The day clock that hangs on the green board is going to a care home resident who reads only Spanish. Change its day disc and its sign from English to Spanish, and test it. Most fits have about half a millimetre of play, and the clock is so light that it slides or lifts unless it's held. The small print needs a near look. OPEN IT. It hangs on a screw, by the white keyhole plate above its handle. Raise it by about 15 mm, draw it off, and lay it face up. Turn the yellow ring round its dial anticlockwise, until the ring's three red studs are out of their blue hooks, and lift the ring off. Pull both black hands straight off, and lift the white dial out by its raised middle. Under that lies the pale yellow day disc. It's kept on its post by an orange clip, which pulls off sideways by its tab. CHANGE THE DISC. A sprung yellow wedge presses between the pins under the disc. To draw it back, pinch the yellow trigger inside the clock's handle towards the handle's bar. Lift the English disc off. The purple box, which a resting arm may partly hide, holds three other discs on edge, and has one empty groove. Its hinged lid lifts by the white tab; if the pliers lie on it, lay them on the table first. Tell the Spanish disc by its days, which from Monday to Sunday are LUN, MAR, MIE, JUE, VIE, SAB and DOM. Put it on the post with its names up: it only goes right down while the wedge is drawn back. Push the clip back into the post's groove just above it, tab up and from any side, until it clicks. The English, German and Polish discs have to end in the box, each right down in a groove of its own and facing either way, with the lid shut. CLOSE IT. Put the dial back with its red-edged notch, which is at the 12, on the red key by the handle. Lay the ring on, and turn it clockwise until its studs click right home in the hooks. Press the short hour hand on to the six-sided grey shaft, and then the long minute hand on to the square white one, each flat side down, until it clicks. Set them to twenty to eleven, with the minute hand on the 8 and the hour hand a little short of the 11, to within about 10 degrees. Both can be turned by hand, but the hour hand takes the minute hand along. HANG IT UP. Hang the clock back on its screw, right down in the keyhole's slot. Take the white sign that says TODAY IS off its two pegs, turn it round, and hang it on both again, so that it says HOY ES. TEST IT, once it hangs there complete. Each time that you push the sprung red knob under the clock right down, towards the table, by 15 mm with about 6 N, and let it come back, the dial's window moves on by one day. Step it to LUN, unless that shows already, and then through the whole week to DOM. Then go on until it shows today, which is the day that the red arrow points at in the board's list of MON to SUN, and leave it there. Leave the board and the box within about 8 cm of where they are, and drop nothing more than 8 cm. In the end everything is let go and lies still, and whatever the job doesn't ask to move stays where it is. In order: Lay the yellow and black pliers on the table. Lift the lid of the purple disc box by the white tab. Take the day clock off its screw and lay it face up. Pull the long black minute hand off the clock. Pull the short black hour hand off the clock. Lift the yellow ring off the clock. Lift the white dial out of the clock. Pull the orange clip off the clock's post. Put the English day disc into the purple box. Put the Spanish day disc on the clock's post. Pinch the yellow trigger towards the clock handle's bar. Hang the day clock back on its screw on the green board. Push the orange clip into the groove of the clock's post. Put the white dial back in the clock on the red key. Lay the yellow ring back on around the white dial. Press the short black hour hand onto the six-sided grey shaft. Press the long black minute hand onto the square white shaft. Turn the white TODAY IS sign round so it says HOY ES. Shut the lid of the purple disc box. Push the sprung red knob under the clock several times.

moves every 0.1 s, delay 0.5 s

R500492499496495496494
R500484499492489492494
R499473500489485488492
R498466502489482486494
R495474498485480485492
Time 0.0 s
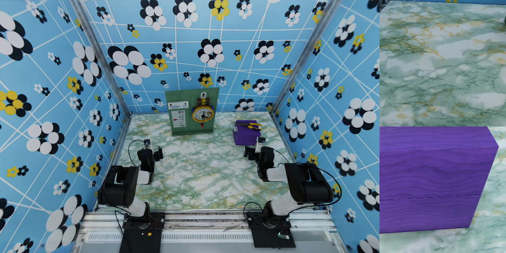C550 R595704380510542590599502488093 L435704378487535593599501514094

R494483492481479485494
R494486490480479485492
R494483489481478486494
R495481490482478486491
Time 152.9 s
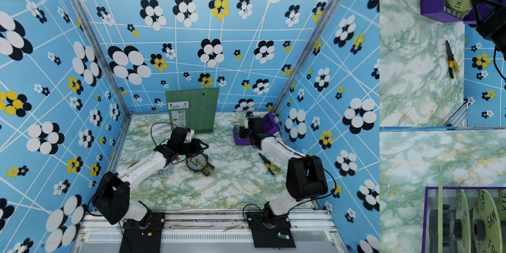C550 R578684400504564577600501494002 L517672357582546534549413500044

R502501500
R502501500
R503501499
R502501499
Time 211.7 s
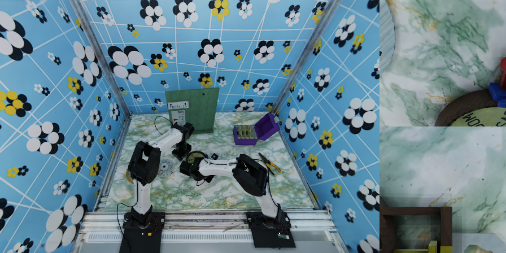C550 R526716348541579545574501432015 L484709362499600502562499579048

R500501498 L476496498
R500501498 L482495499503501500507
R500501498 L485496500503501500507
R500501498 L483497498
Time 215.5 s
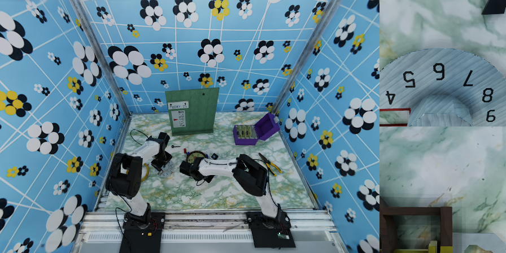C550 R526716348540579545574501433015 L456717353498600508558495581064

R500501497 L501504497
R500501498 L502502499
R500501498
R500501498
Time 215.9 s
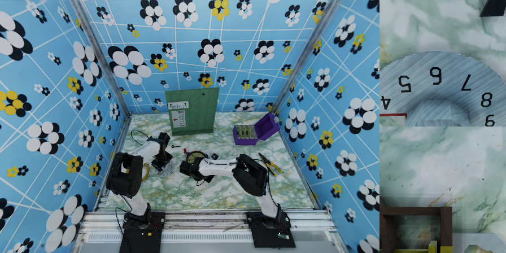C550 R526716348540579545574501433015 L456718354498600508558494581064

R500501497
R500501497 L500499500500499500460
R500501498 L500499500500499500460
R500501498 L500499500500500500460
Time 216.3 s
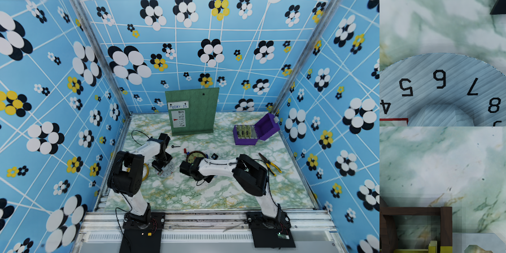C550 R526716348540579545574501433015 L456719353498600506558496581064

R500501498 L500500500500500500460
R500501497 L500499500500500500460
R500501498 L505481501
R500501498 L510463502
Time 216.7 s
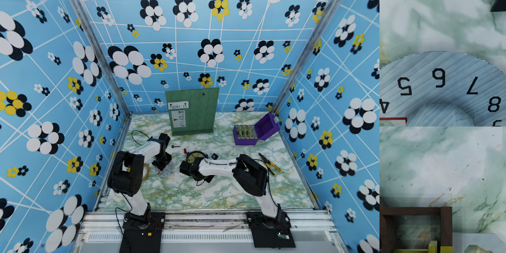C550 R526716348540579545574501433015 L456720353499600506558496582046

R500501498 L525452506501501500490
R500501497 L538449508502503500490
R500501497 L545461505500503500490
R500501498 L543475502498502501490
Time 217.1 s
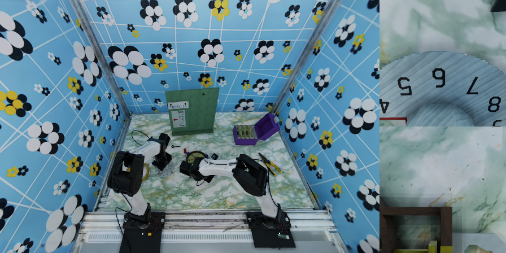C550 R526716348540579545574501433015 L456719353499600505558496582046

R500501498 L534489500497500502490
R500501498 L529496504497500502490
R500501497 L527495512
R500501497 L529494520500501501490
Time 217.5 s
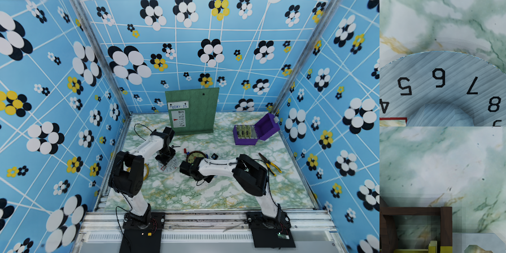C550 R526716348540579545574501433015 L465708357500600508559493580046

R500501498 L530494522
R501501498 L535495515500502501490
R500501498 L538495508499503501490
R500501497 L537495503
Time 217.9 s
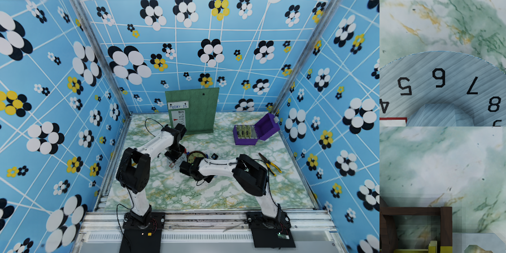C550 R526716348540579545574501433015 L477704359500600506561496579046

R500501497 L525495499
R500501497 L519495495
R500501498 L516495493499501501490
R501501498 L518495494
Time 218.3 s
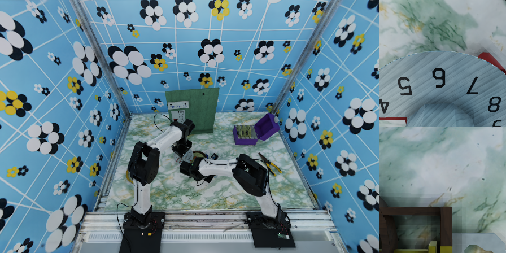C550 R526716348540579545574501433015 L487704366500600506562495579046

R501501498 L519496494
R500501497 L516496495
R500501497 L513496496
R500501497 L511496496
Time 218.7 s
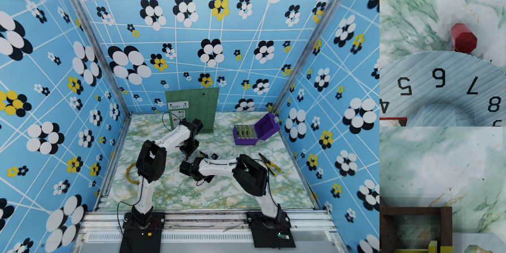C550 R526716348540579545574501433015 L496704367500600506563496578046

R501501498 L511496496
R501501498 L512496496500502501490
R500501498 L510496496
R500501497 L507496497
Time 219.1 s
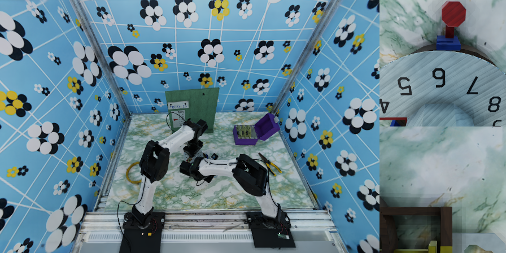C550 R526716348540579545574501433015 L501704365500600505564496577046

R500501497 L504496497
R500501498 L503496499
R501501498 L503496499
R500501498 L503496499
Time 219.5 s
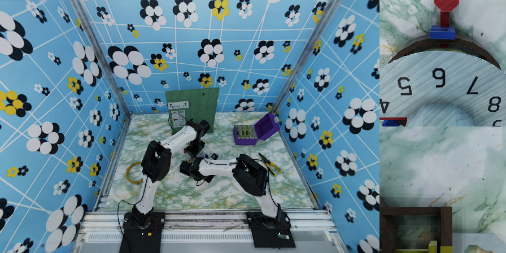C550 R526716348540579545574501433015 L504704365500600505564496577046

R500501497 L502496498
R500501497 L501498499
R500501497
R500501498
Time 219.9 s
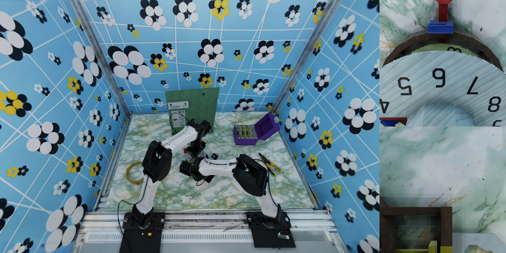C550 R526716348540579545574501433015 L504704364500600505564496577046

R501501498
R501501498
R500501497 L500504500
R500501497 L501507499
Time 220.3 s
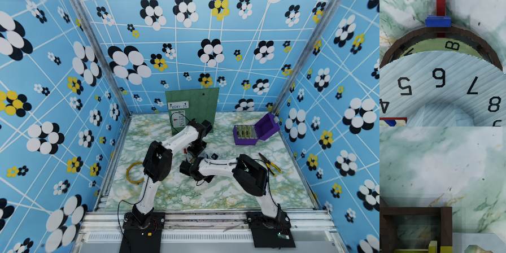C550 R526716348540579545574501433015 L505703364500600505565496576046

R500501497 L501516499
R500501498 L501523499
R501501498 L501523499
R500501498 L502521501
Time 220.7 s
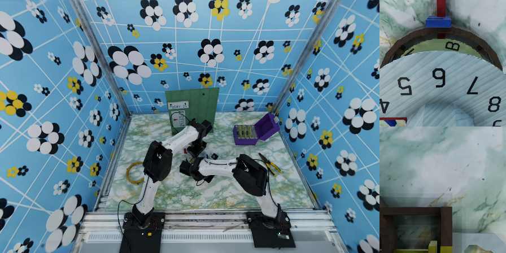C550 R526716348540579545574501433015 L505703364499600505565496576046

R500501497 L502518502
R500501497 L501514501
R500501498 L501513500
R501501498 L501513500
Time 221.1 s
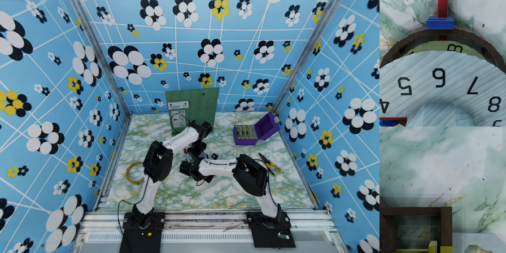C550 R526716348540579545574501433015 L505705363499600505565497576046

R500501498 L500515500
R500501497 L500516499
R500501497 L500516499
R500501498 L500515499
